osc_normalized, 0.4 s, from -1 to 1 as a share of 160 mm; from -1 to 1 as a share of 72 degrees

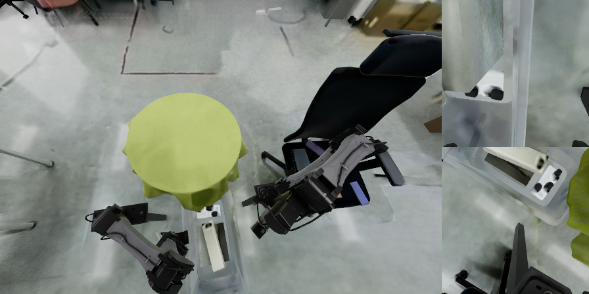R -84 -214 869, -14 19 -97, 85 53 -2, 92. L -148 165 376, -4 -16 -99, -4 99 -16, 79. Camera -66 -1 1473, 40 -14 -90, -16 -98 8

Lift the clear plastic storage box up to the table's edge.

[-0.600, 0.030, -0.519, -0.036, -0.088, 0.422, -0.69, -0.004, -0.004, -0.001, 0.000, 0.002, -0.001, -0.71]
